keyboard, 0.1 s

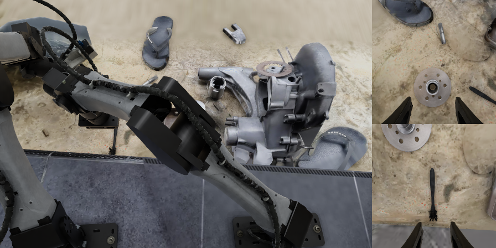R -209 654 297, -1 98 18, 100 1 2, 38. L -282 645 448, 54 78 32, 53 -2 -85, 57. Camera 775, 3 91 41, 100 -3 0

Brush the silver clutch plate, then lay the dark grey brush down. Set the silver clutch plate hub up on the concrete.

R> a1 L> s1
